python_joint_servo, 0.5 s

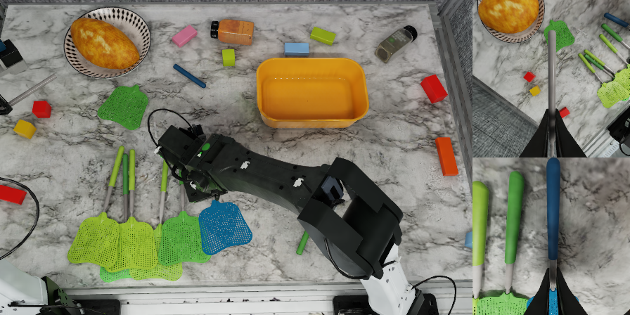R joints 54 122 87 -46 6 37, 264 36 14, 16 5 -99, 30 -95 0, 8. L joints 24 108 105 -82 19 73, 362 402 193, 20 -26 -94, -77 -64 1, 8. Camera 6 -4 850, 36 -2 -93, -2 -100 2
right.servo_j([0.943, 2.134, 1.515, -0.805, 0.098, 0.642])
right.gripper.move(0.008)
left.servo_j([0.413, 1.892, 1.838, -1.432, 0.326, 1.275])
left.gripper.move(0.008)

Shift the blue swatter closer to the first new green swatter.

right.servo_j([1.014, 2.159, 1.639, -0.942, 0.138, 0.944])
right.gripper.move(0.000)
left.gripper.move(0.000)
